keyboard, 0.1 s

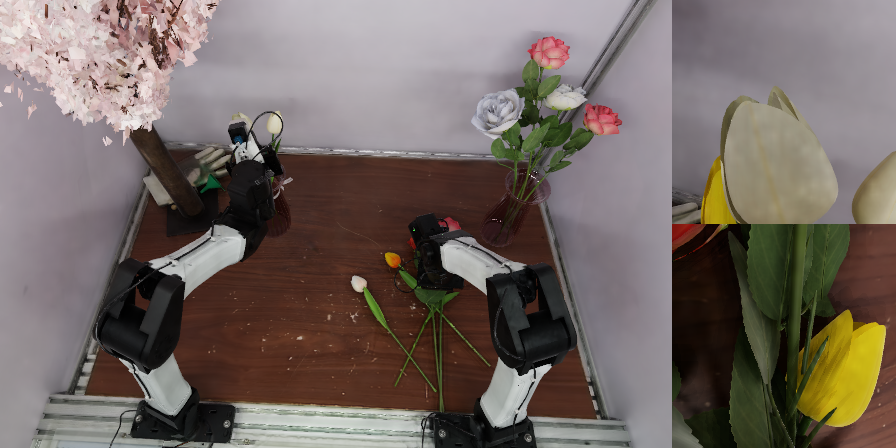R 276 932 414, 32 94 15, 94 -29 -19, 2. L -172 650 619, -19 -3 98, 97 -15 18, 2. Camera 959, 1 85 53, 100 -1 0

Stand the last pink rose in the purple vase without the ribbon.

R> d1 r8 w2 x2 L> a2 f9 s2 l1 x2
